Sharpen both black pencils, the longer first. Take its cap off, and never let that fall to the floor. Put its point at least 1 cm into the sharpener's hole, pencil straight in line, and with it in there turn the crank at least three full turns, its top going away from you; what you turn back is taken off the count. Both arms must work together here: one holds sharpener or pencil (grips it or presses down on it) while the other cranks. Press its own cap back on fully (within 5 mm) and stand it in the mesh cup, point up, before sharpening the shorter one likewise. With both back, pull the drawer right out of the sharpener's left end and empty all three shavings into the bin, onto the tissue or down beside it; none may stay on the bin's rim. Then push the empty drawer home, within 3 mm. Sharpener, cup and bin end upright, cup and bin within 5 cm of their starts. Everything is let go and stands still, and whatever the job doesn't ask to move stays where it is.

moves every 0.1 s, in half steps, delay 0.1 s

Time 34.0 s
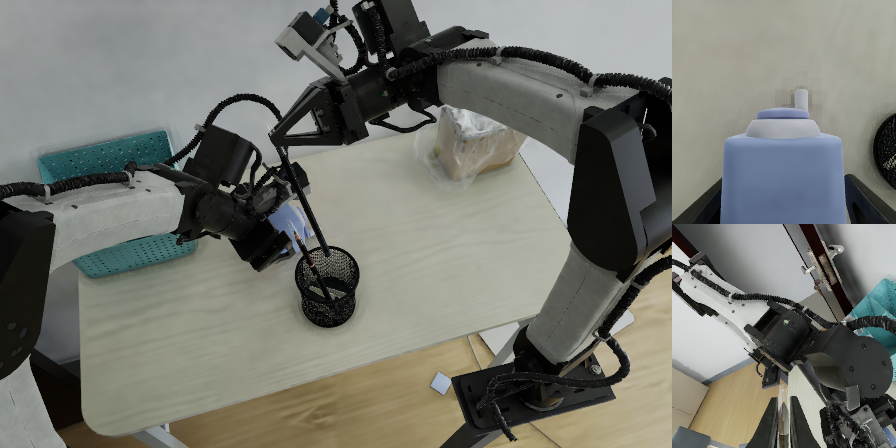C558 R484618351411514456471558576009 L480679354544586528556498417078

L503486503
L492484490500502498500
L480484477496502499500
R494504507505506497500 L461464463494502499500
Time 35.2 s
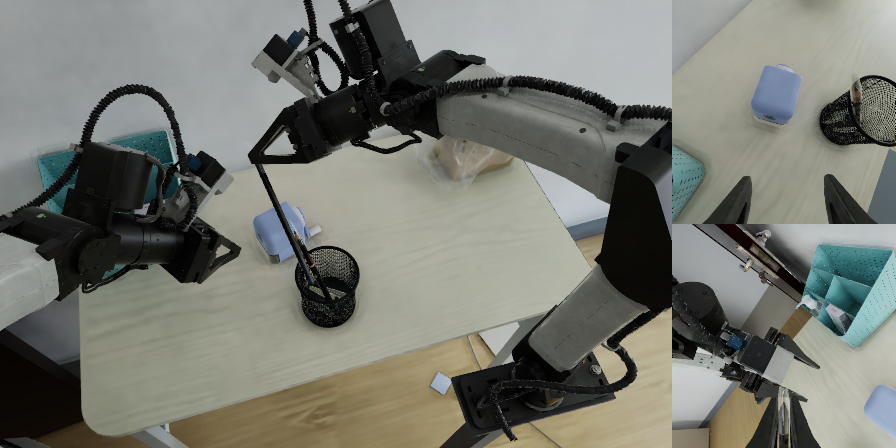C558 R477627350411543484523573565009 L464654335553573544577481439048

R489592524454590427500 L457444432471418435500
R486584528457590425500 L466458450473434445500
R486598526455588423500 L473476464472448457500
R487606522453586423500 L481502484474466476500
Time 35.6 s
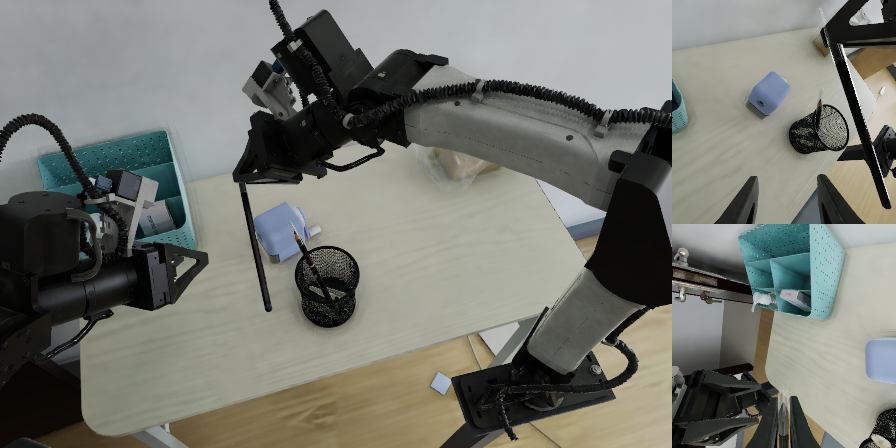C558 R471634348427568501565569533009 L459641323557557559582452468041

R490604516454582427500 L485522493478478489500
R488584518465568445500 L488526499482486498500
R486566519473554462500 L490524500487490501500
R501554516485536472500 L491518502491494504500
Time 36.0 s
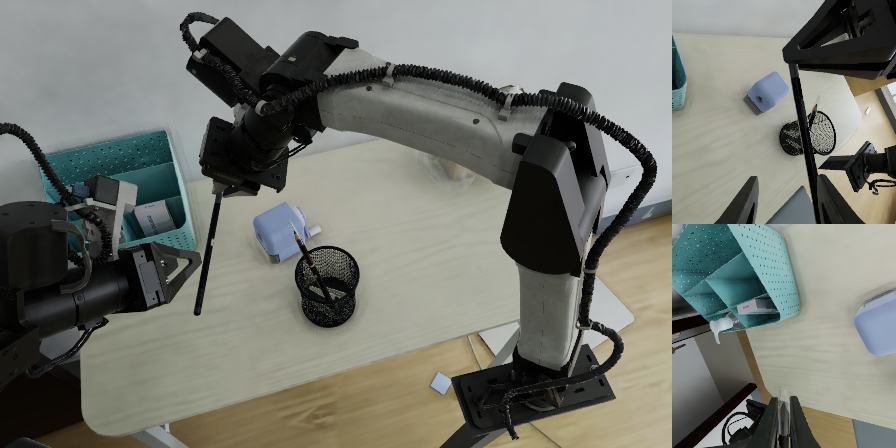C558 R465642349449586505586551495009 L458641322556556561579442480041

R505546515492524480500 L491518502493494505500
R510546510496514483500 L493516503495496505500
R508544512497508485500 L496512501495498503500
R501542513501506488500 L498510502
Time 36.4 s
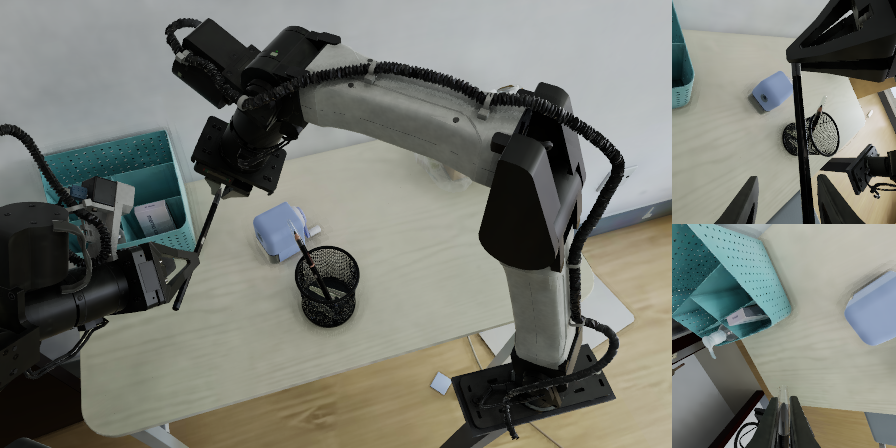C558 R465643349455589506588545484009 L458642322554558561580443483041

R499542512501504488500 L498508500
R500538510500504490500
R500524508501502494500
R501508504
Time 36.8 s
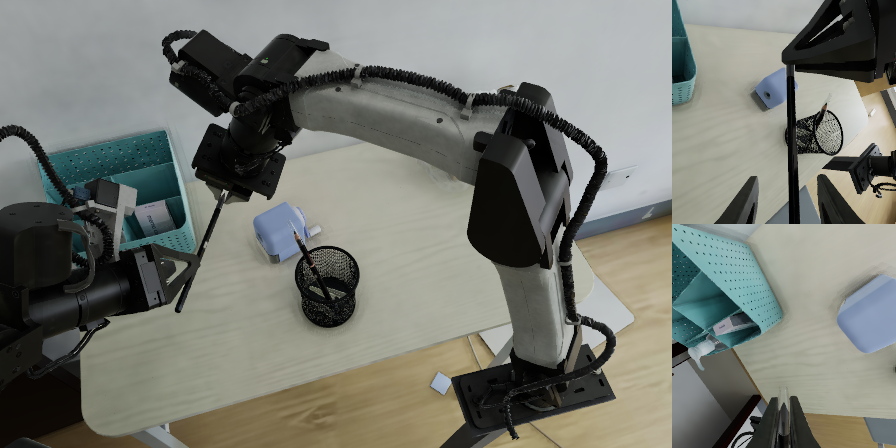C558 R465648350459591506589541482009 L457643322554559560581443485041

hold
hold
hold
hold
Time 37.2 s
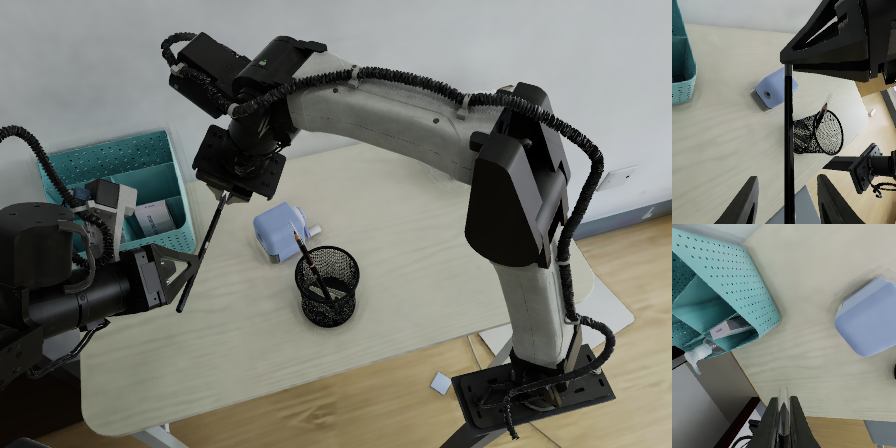C558 R465648351460592507590540481009 L457643322553560560581443485041

L506498511504500499500
L514498521506500499500
L524508534506502499500
L533510546509502498500
L532514540507502497495
R498496500 L528510531505502497495
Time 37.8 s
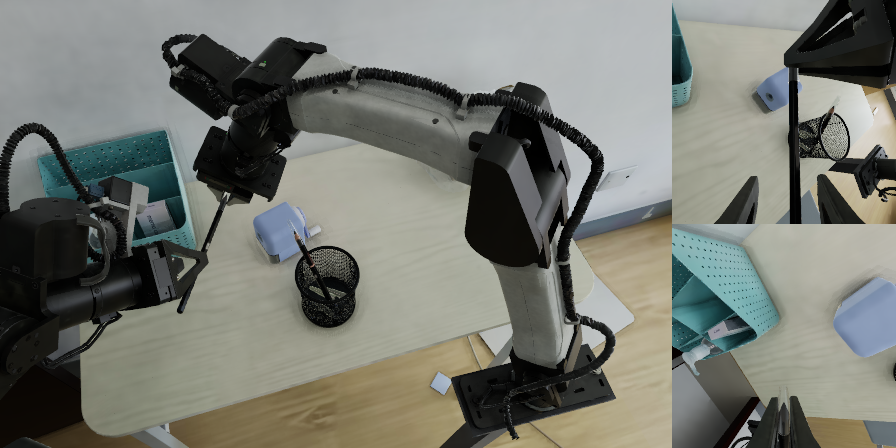C558 R465649351461592507590540481009 L459648325553562558581444486040

R498494500 L518492520509500496500
R498494500 L515482517511500496500
R500494500 L512482513509500496500
R500494500 L510486510507500497500
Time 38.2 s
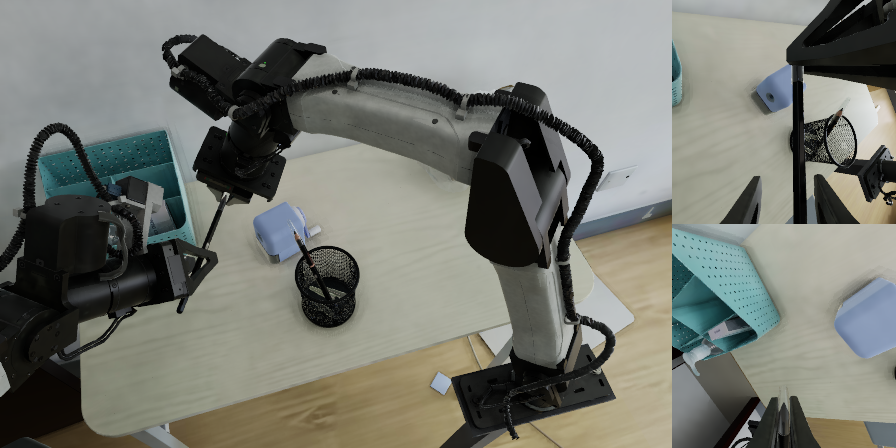C558 R465649351460592507590540481009 L461650327553562557581444485037

R500494500 L508486510507500497464
R500494500 L508488510507500497464
R500494500 L508488510507498497485
R503496497 L502492509504498499495
